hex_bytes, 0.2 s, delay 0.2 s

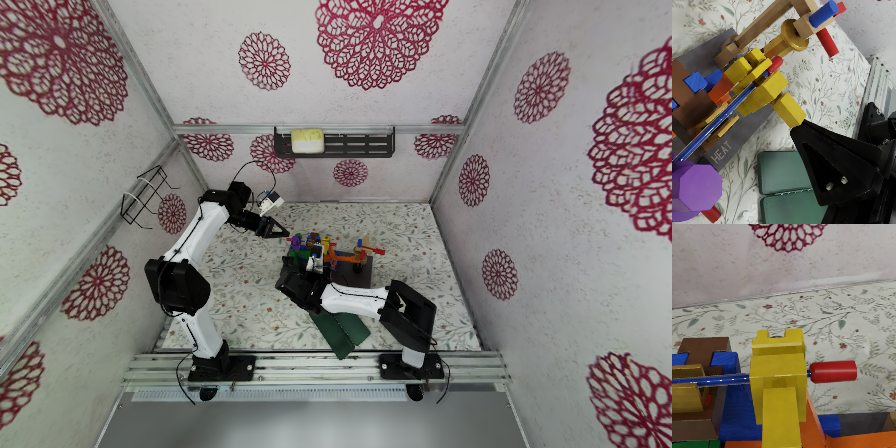R -53 696 426, 19 24 95, 98 3 -21, 0. L -173 613 469, 85 52 -3, 36 -63 -68, 40. Camera 887, 0 77 64, 100 0 0

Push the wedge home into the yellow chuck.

800800800800800800FFF8008008008008008008A7
